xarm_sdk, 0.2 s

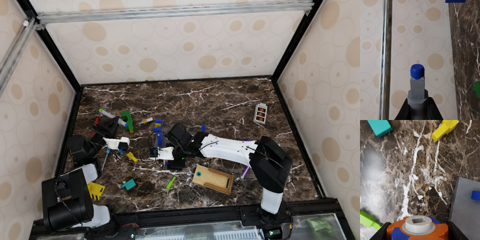R 233 76 72, 8 50 -86, 100 0 9, 61. L 368 274 198, 82 -58 -1, 0 1 -100, 19. Camera -113 46 927, 54 -4 -84, -7 -100 0
right.set_servo_cartesian([232.6, 76.0, 71.9, 174.2, -29.8, 92.9])
right.set_gripper_position(552)
left.set_servo_cartesian([367.7, 273.7, 197.9, -90.4, 0.5, -125.2])
left.set_gripper_position(176)

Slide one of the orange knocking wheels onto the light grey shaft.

right.set_servo_cartesian([232.6, 75.8, 71.5, 174.2, -29.8, 92.8])
right.set_gripper_position(189)
left.set_servo_cartesian([367.7, 273.6, 197.9, -90.4, 0.6, -125.2])
left.set_gripper_position(0)
